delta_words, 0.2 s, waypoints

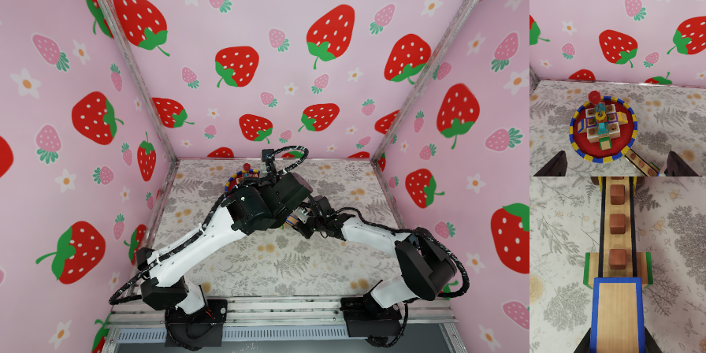R 145 823 415, -51 78 37, 61 2 79, 31. L 9 487 395, -8 40 91, 100 1 8, 75. Camera 904, 1 78 63, 100 -2 0

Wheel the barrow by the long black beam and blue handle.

R left 7 up 13 away 11 tipaway 3 tipleft 2 close 31 L right 2 down 5 away 1 tipaway 1 ccw 1 open 1
